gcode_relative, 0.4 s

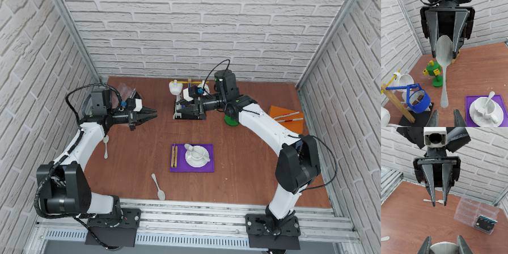R 331 60 311, -5 97 -23, 96 11 27, 28. L 317 158 284, 23 -96 -13, -95 -19 -27, 17. Camera -150 -5 932, 54 3 -84, 4 -100 -1

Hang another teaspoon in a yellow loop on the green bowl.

T1 G91 G1 X76.5 Y-74.8 Z-18.3 A-5.8 B7.9 C-23.4 S17.1
T2 G91 G1 X-33.4 Y73.4 Z-9.7 A11.5 B13.3 C27.4 S17.5
